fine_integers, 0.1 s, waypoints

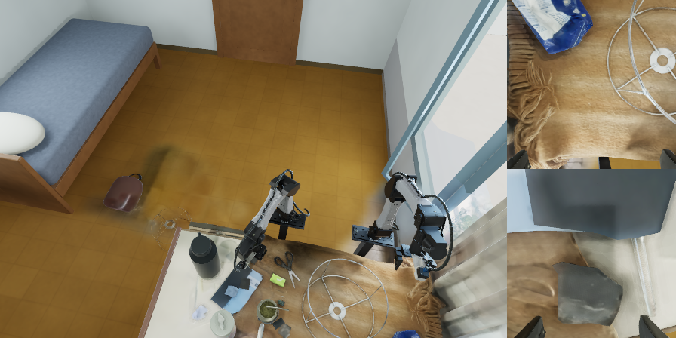R 244 -348 38, 0 0 -100, -36 -93 0, 69. L 271 275 305, 47 0 -88, 0 -100 -1, 93. Camera 787 -227 1500, -58 -13 -81, -22 97 0
24422,-34804,3821,-30845,5717,19,6895,27052,27523,30472,-30418,54,-7652,9320

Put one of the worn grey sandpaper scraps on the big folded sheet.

24717,-34808,1732,-30841,5675,104,6976,27038,27520,30462,-30423,54,-7644,9320
